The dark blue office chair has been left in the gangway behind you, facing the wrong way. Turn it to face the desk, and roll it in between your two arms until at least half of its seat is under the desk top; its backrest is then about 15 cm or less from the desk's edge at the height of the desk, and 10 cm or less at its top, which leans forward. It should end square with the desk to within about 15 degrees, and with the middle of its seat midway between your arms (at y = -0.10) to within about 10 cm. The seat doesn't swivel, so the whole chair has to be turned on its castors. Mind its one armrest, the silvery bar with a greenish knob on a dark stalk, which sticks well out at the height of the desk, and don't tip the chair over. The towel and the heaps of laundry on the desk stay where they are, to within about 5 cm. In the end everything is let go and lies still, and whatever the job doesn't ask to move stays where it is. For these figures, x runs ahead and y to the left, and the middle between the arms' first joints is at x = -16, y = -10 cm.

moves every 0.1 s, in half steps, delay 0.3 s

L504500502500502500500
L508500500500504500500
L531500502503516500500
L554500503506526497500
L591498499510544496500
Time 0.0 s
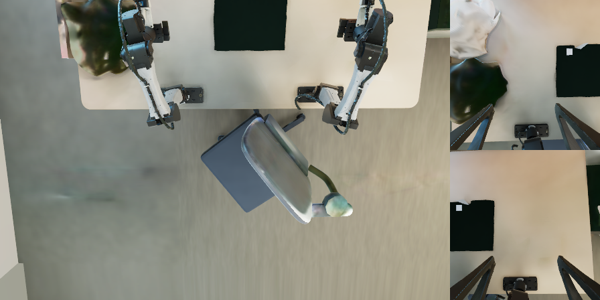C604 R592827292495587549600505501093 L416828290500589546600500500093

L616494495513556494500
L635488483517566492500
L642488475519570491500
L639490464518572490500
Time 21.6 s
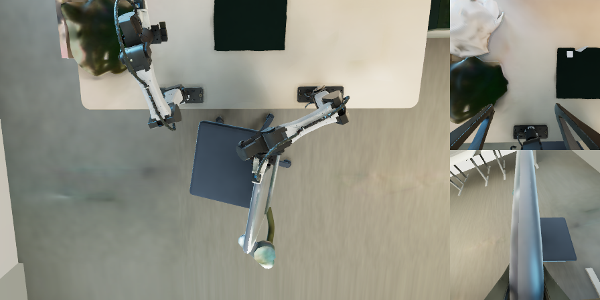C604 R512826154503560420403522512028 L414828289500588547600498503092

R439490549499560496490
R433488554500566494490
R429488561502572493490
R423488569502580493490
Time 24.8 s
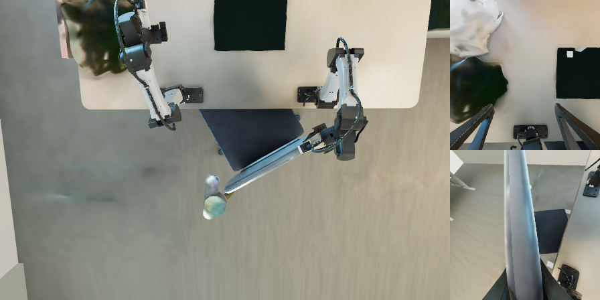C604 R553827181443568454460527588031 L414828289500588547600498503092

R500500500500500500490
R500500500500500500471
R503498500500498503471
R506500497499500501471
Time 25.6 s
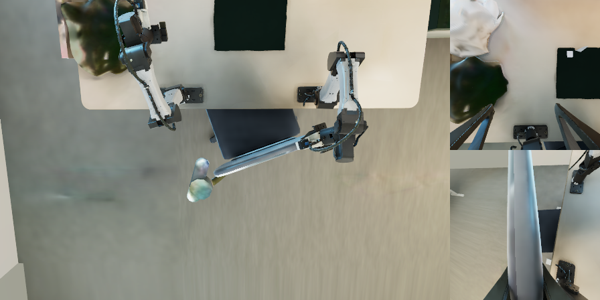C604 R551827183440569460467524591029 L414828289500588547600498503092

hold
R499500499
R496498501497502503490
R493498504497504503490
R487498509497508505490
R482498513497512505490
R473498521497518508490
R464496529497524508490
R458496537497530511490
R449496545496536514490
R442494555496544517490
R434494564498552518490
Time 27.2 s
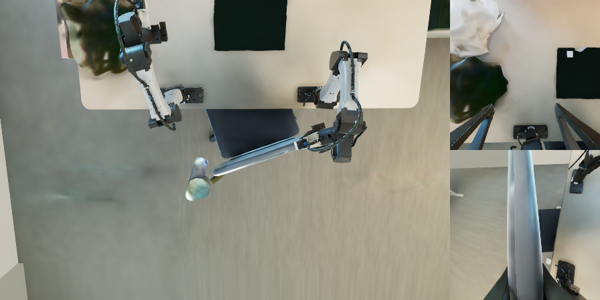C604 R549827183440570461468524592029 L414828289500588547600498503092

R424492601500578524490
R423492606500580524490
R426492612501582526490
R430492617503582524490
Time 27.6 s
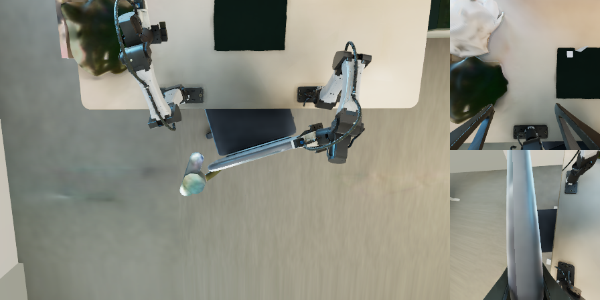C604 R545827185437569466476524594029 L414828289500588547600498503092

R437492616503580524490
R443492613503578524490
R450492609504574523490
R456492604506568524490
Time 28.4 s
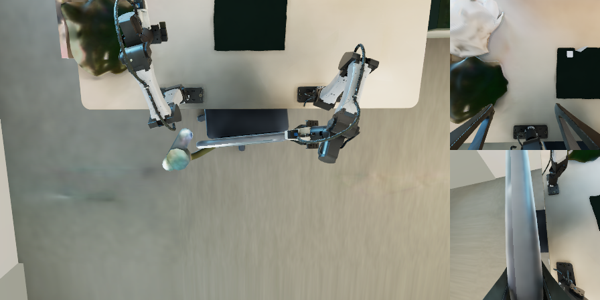C604 R540827191430569479495525597030 L414828289500588547600498503092

R477492537506518522490
R479492522505506520490
R479494524506508519490
R479494524506510519490
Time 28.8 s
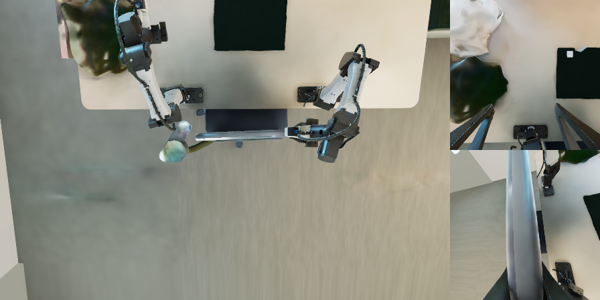C604 R539827193429568481498525597029 L414828289500588547600498503092

R479494524505512517490
R479494524505512517490
R477494526505512517490
R479494524505512517490
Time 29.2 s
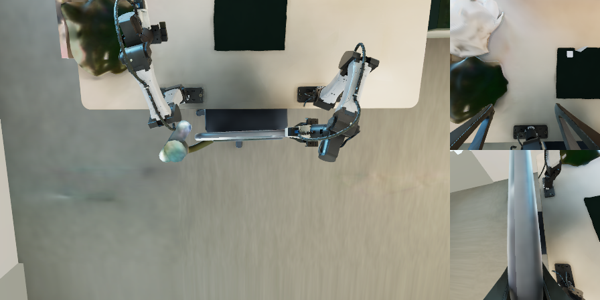C604 R539827193429567480496524597029 L414828289500588547600498503092

R480494523505514514490
R480494523505514514490
R479494524505514514490
R491496511501508507540
R503500497499500501540
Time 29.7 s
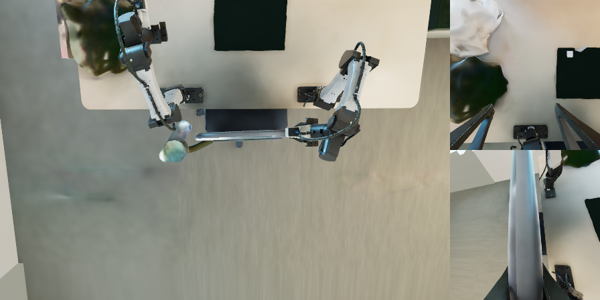C604 R539827193428566479494524597029 L414828289500588547600498503092

R503498497499500501540
R501498499504498502528
R494488503507498505522
R490478507508500509510
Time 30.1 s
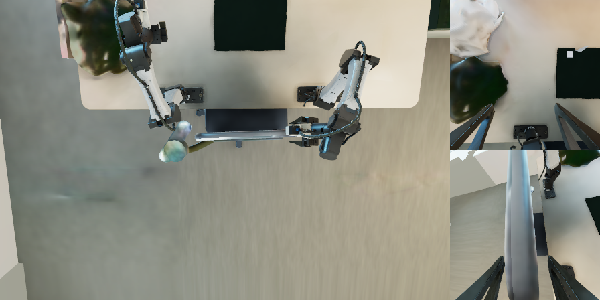C604 R540826193427565478496529596071 L414828289500588547600498503092

R482458510509500516500
R478440514509502522500
R471420521511504530500
R466408525512504535500
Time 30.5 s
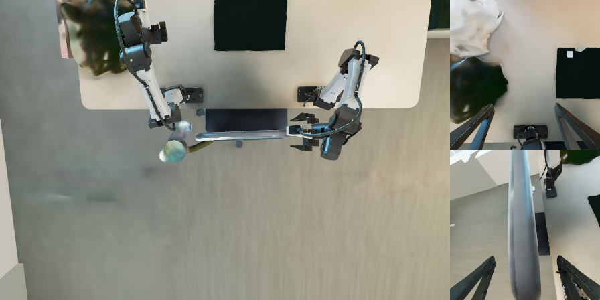C604 R539823193426563477496531595092 L414828289500588547600498503092

R466402528515506538500
R464398529515508540500
R469406525515508538500
R472416523514508533500
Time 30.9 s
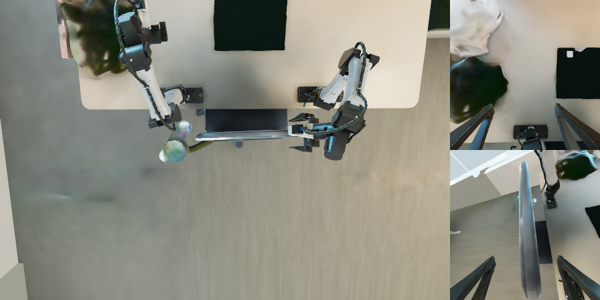C604 R536809196417551477494533594092 L414828289500588547600498503092

R476438516514506525500
R482456510515504519500
R487474504514504512500
R490484501514502509500
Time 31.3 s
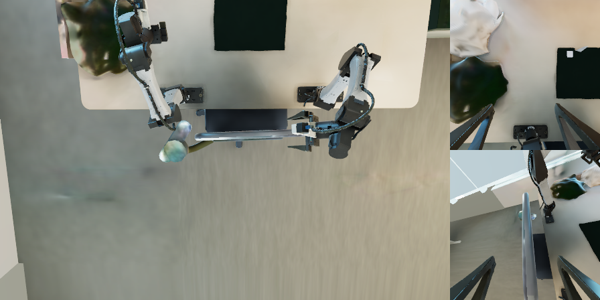C604 R533799198411540480493532595092 L414828289500588547600498503092

R492488500511502506500
R493490501511502506500
R493490501511500506500
R493490501510500505500
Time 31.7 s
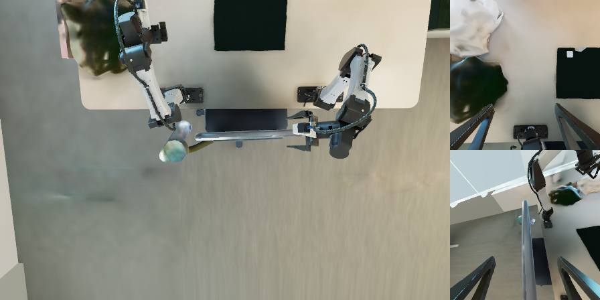C604 R532797199409538482493530595092 L414828289500588547600498503092

R494492500507500505500
R496494498
R497496500
hold
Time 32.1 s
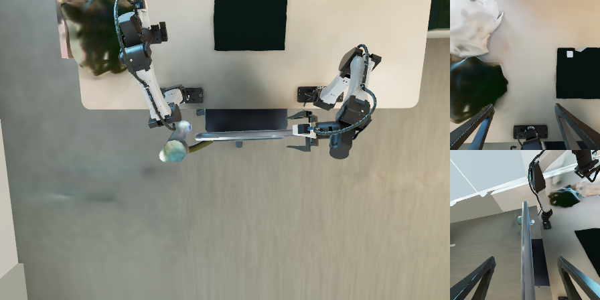C604 R532796199409537483492527596092 L414828289500588547600498503092

hold
hold
hold
hold
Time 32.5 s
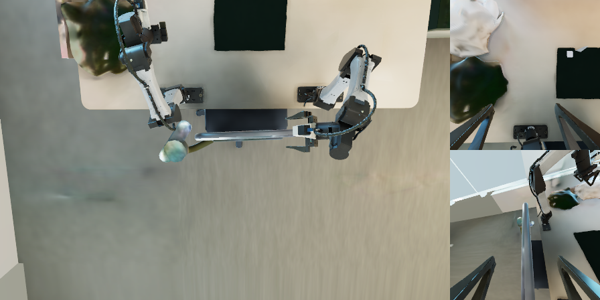C604 R532795199408536483492525596092 L414828289500588547600498503092

hold
hold
hold
hold
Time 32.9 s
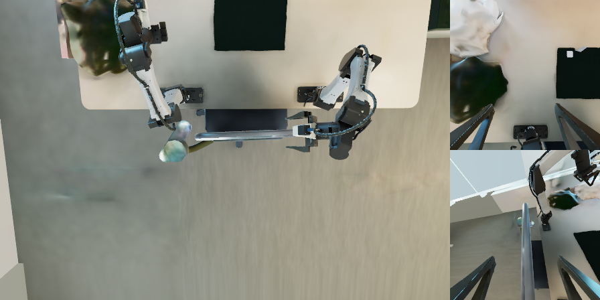C604 R532795199408536483492525596092 L414828289500588547600498503092

hold
hold
hold
hold
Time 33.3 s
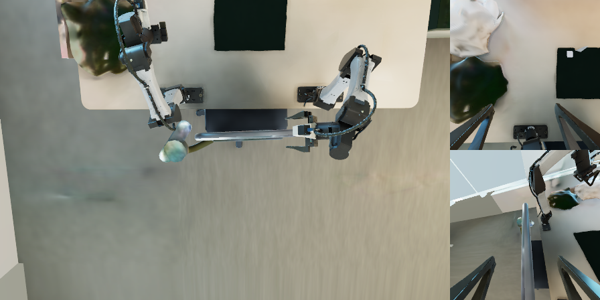C604 R532795199408536483492525596092 L414828289500588547600498503092

hold
hold
hold
hold
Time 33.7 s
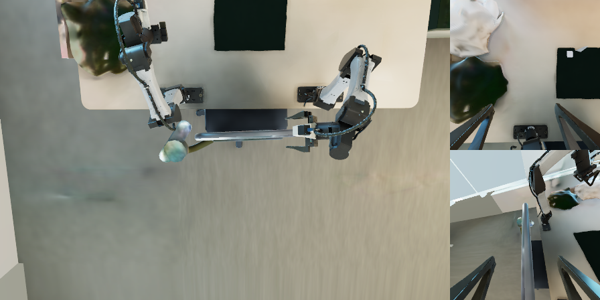C604 R532795199408536483492525596092 L414828289500588547600498503092

done
